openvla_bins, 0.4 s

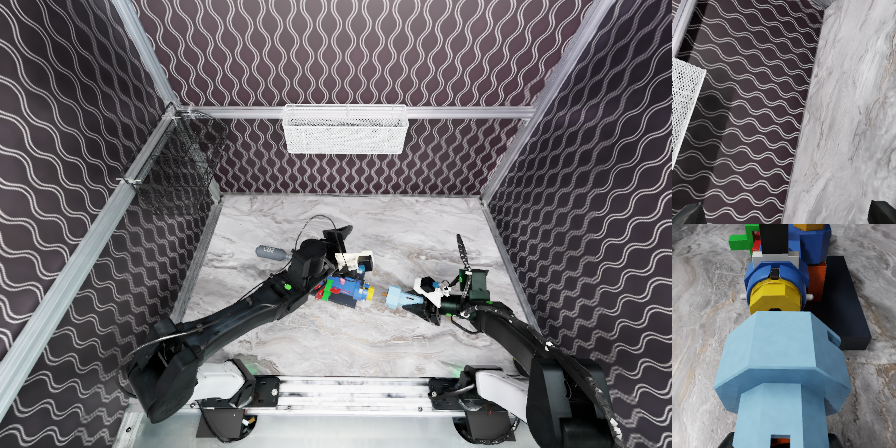R 210 224 812, -86 4 50, 31 -74 60, 38. L 42 52 760, 63 -43 65, 24 90 36, 82. Camera 890, 0 -62 -79

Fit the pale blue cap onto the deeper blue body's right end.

120 131 127 131 128 127 0 128 128 128 128 128 128 225
